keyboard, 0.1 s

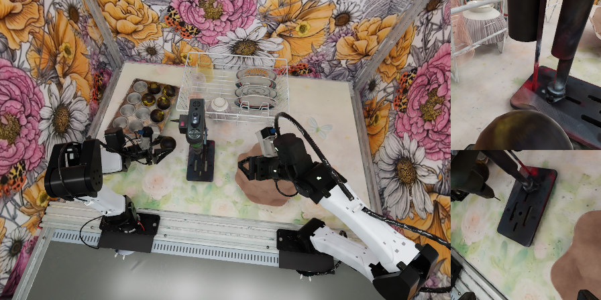R 89 689 309, -61 67 42, 79 50 35, 69. L -204 817 444, 86 26 44, 47 -8 -88, 57. Camera 895, 2 89 46, 100 -2 0

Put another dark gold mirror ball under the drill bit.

R> d12 f6 s1 i1 q1 l3 L> a10 r1 w10 k1 q2 j1 x3
